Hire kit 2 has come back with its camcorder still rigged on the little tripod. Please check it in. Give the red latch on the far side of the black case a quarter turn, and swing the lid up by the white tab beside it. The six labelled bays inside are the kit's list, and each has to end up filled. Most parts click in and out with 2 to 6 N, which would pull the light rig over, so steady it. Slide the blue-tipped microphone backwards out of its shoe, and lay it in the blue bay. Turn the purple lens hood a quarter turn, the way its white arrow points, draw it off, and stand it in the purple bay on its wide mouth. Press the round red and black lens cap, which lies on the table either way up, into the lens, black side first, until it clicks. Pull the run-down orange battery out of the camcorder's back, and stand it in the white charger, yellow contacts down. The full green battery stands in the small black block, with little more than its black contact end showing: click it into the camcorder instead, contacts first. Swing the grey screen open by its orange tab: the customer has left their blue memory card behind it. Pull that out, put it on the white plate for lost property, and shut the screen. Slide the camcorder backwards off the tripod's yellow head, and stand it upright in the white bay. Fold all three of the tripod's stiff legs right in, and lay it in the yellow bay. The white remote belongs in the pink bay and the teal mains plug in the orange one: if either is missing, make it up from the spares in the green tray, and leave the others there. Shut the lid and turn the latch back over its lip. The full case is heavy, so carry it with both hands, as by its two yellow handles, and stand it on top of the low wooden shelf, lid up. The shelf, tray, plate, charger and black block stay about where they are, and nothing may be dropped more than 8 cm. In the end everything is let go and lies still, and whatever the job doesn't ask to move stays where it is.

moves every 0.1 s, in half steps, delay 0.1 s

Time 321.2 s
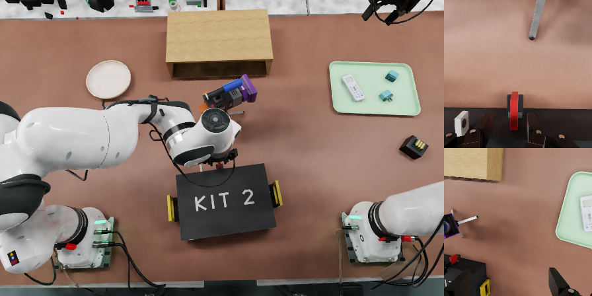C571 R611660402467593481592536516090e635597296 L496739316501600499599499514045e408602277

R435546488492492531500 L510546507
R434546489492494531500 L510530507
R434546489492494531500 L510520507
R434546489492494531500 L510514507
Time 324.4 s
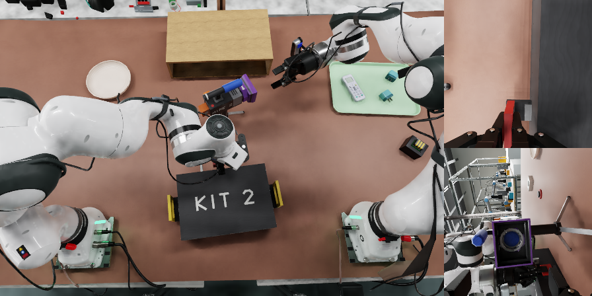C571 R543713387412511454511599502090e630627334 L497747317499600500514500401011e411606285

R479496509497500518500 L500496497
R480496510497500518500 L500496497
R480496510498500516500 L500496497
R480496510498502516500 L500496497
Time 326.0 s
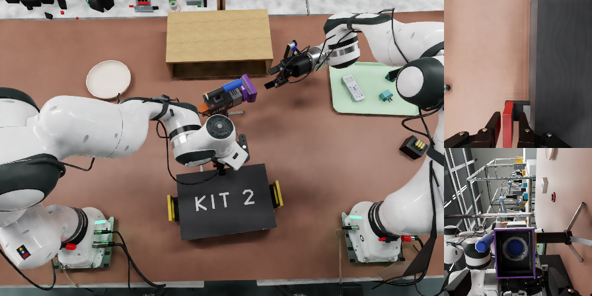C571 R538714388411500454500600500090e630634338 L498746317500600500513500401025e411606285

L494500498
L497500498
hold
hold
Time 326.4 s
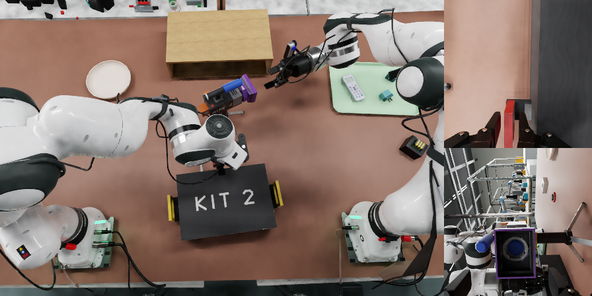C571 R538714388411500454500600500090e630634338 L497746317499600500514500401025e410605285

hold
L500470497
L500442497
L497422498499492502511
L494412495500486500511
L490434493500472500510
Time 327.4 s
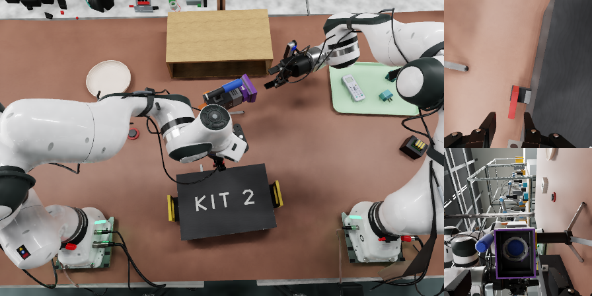C571 R538714388411500454500600500090e630634338 L494733317499600499536500407036e403600278

L483506490500444500500
L486502492501442498500
L487500491501442498500
L488500489501442498500
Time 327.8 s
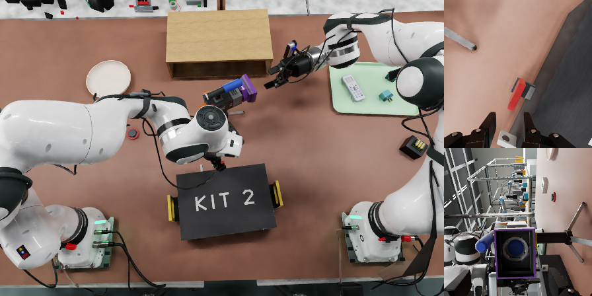C571 R538714388411500454500600500090e630634338 L491734316498600498557500418036e402599278

L487500491502442497500
L487500491502442497500
L487500491502442497500
L487500491501444498500
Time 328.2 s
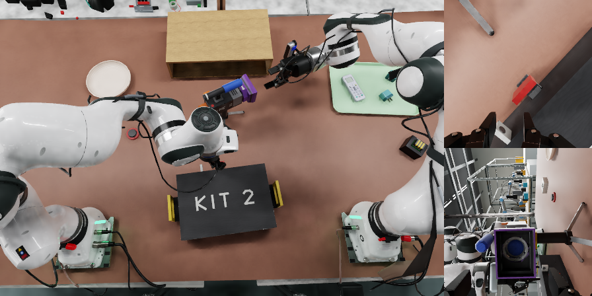C571 R538714388411500454500600500090e630634338 L488734315499600499577500437036e400598276

L488500489501444498500
L490500490502444497500
L490500490502442497500
L490500490502442497500
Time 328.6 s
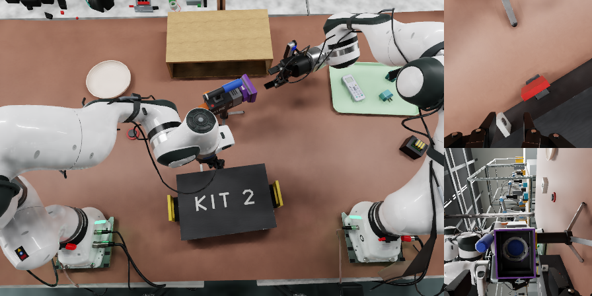C571 R538714388411500454500600500090e630634338 L485734314499600499591501460036e399597275

L487498491501442498500
L487498491501442498500
L487498491502442497500
L490502490502446497500
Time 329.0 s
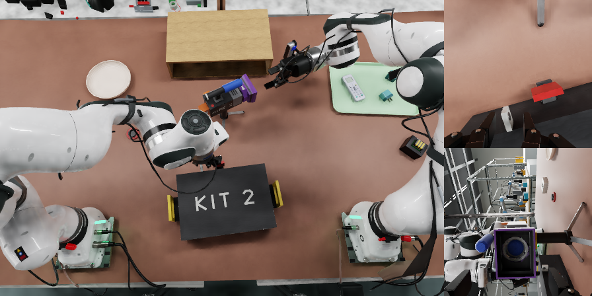C571 R538714388411500454500600500090e630634338 L482735313499600499599501487036e397596273

L491506491502448497500
L496516492502464497500
L502522494501476498500
L506526495500486497500
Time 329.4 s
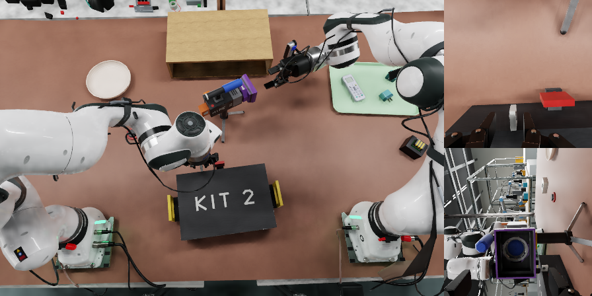C571 R538714388411500454500600500090e630634338 L479736313499600499600501508036e396596273

L510520497500492497500
L514522498501494498500
L516526499
L518530498
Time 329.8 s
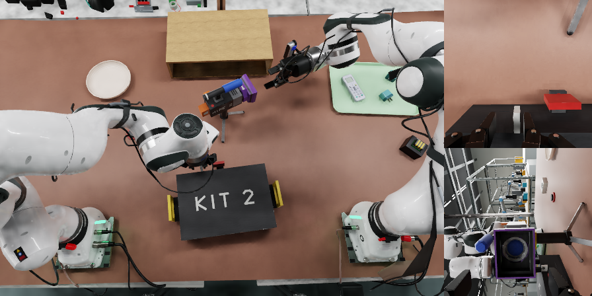C571 R538714388411500454500600500090e630634338 L478737312500600499599500511036e396596273

L518534498
L519534501
L519530501
L518524503
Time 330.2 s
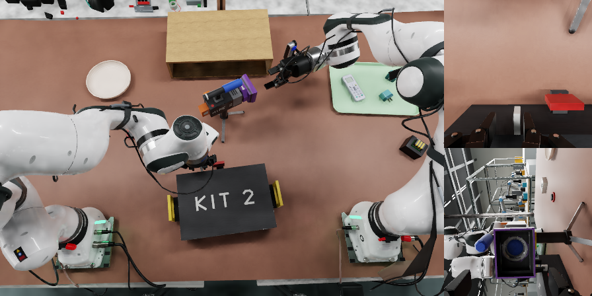C571 R538714388411500454500600500090e630634338 L478739312500600499599500512036e396596273

L518520503
L518516503
L519516504
L518516503
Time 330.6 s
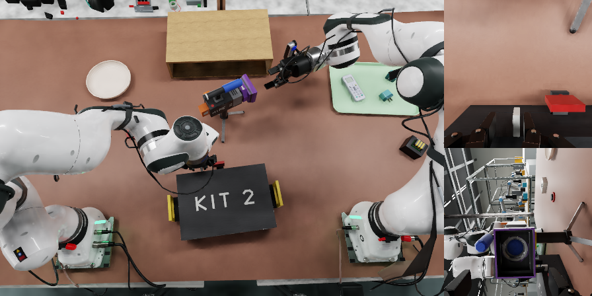C571 R538714388411500454500600500090e630634338 L478740311500600499599500512036e397597274

L514512505500498500464
L510508507502500501464
L506502509502500501466
L503498507502502501483
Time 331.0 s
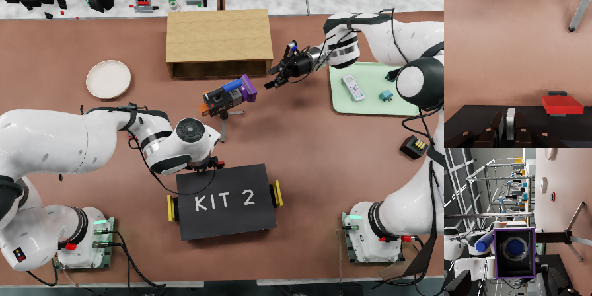C571 R538714388411500454500600500090e630634338 L480742311501600499599500514014e399598275

L499496504500500500489
L499496504500500500489
L499496504500500500489
L499496504
L499496504
L499496504
L499496504
L499496504
L499496504
L499496502
L499498502
hold
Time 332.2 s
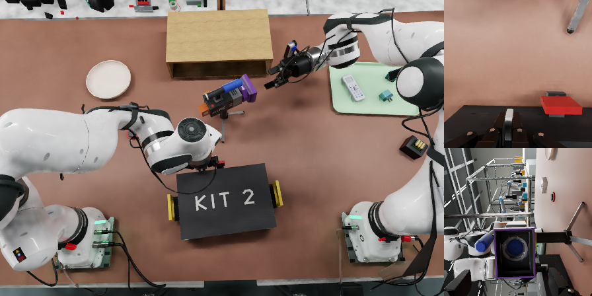C571 R538714388411500454500600500090e630634338 L481742312500600499599500514011e400598275

hold
L499476494
L501454488
L501432481
L501414471
L500406458
L499406450
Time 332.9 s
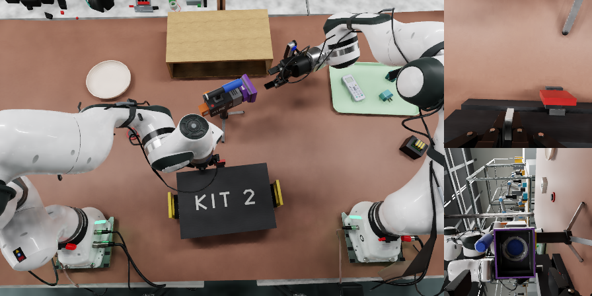C571 R538714388411500454500600500090e630634338 L481736312499600500599501513011e397596273

L499410443
L498416437
L499420433
L500422431
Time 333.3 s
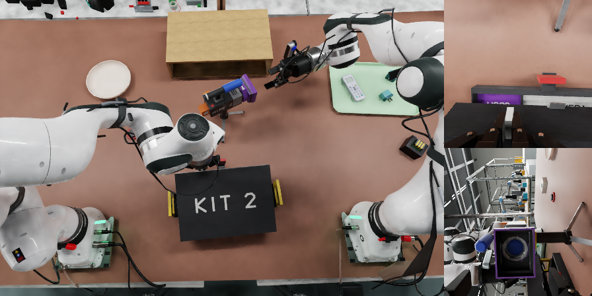C571 R538714388411500454500600500090e630634338 L482724307499600501599501512011e390594267

L501424427
L502426425495498496490
L503428421495498496490
L504430419496498495490
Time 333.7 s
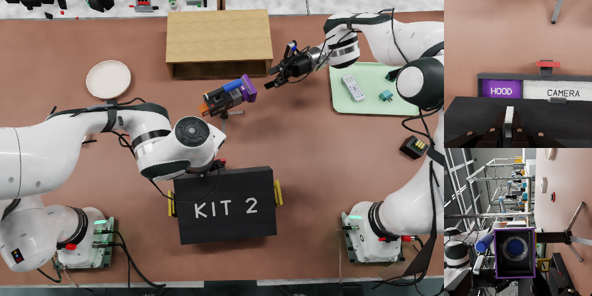C571 R538714388411500454500600500090e630634338 L483715301499600501599501512011e384592262

L504434416496496495490
L506436413496496495490
L505438410495496496490
L507440409495496496490
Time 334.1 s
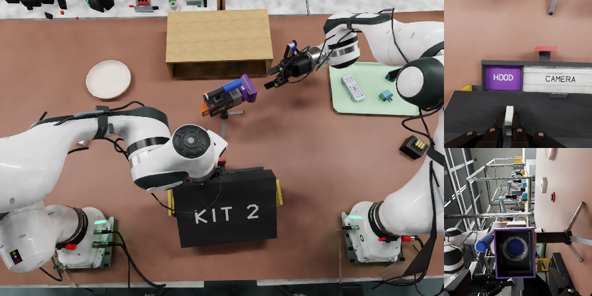C571 R538714388411500454500600500090e630634338 L484706291499600501599501512011e379592258

L508444407495496496490
L509446405495496496490
L510450404496496495490
L510452401496496495490
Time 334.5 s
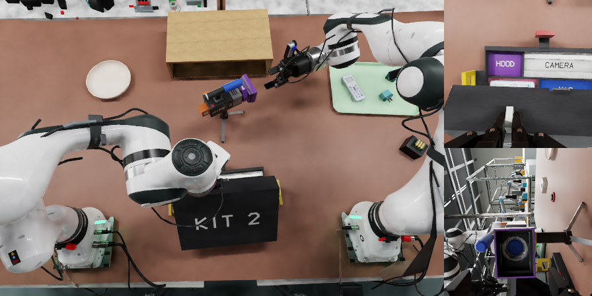C571 R538714388411500454500600500090e630634338 L485700282498600502599502512011e376592256

L512456398495496494490
L513458396494496495490
L513464396494498495490
L513466396494498495490
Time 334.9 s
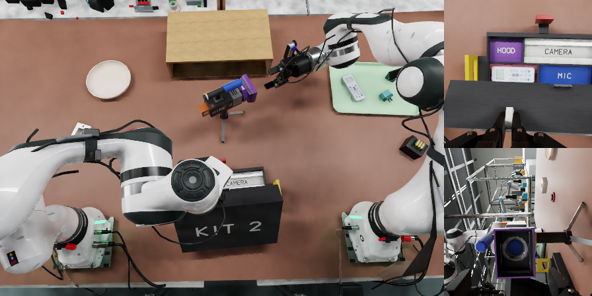C571 R538714388411500454500600500090e630634338 L486696272498600502599502512011e374592254

L513470393495498494490
L514474392495498494490
L512478391495498494490
L512482391494498495490
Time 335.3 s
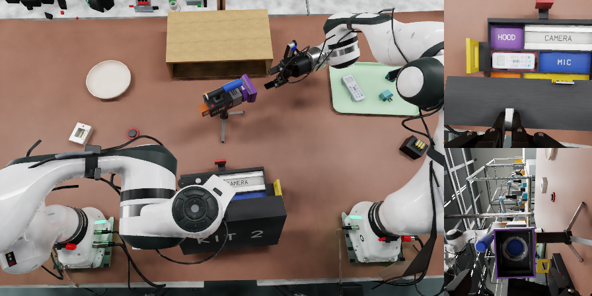C571 R538714388411500454500600500090e630634338 L488694260498600502599501513011e374592252

L514486392494498495490
L514492392492498497490
L515500390492498497490
L515506387491498499490
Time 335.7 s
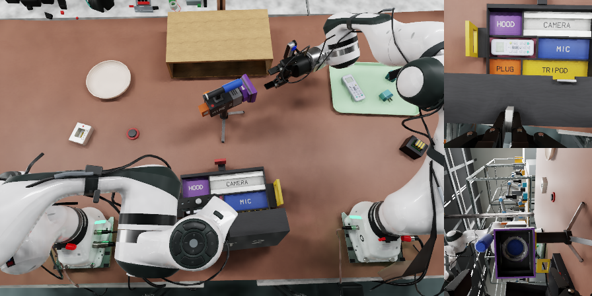C571 R538714388411500454500600500090e630634338 L489693249500600504599500512011e374592251

L517514387490498497490
L517518387490498497490
L517522387491498499490
L518524390491498499490
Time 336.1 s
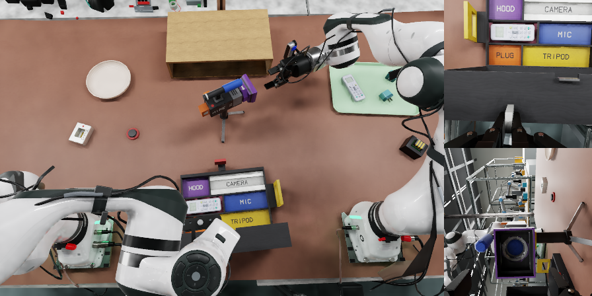C571 R538714388411500454500600500090e630634338 L490695238500600503599500512011e377592251

L514518412491498499490
L514520419494498498490
L513520428494498498490
L511522429
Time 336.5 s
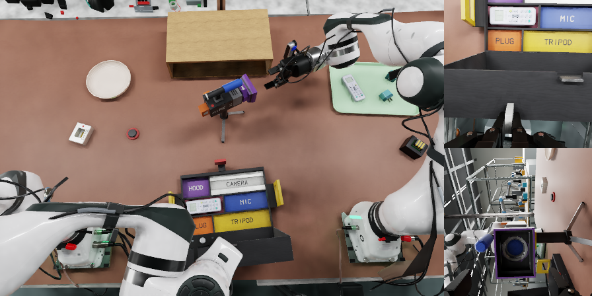C571 R538714388411500454500600500090e630634338 L492698229500600501599500513011e380592251

L510518441
L510518445
L509516450
L508516451
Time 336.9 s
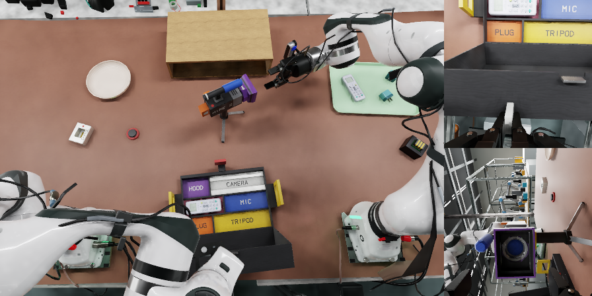C571 R538714388411500454500600500090e630634338 L492700224500600500599500513011e383593251

L507518453
L507518453
L506518455
L507518456
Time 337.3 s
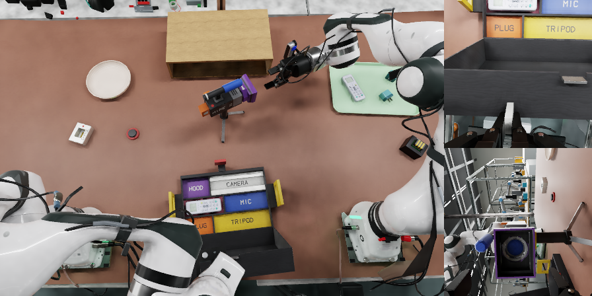C571 R538714388411500454500600500090e630634338 L493702221500600500599500513011e385593252

L506514460
L506512465
L505508469
L504508471
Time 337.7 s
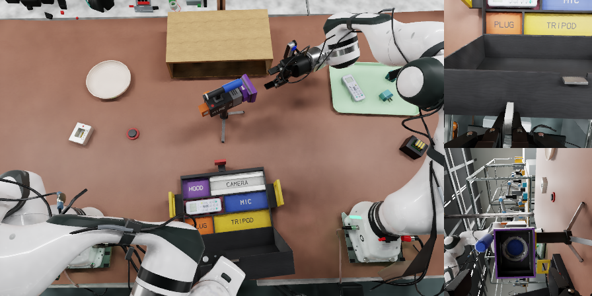C571 R538714388411500454500600500090e630634338 L493703219500600500599500513011e386593252

L503508472
L503508472498500499525
L503506475498500499525
L502502480498500499525
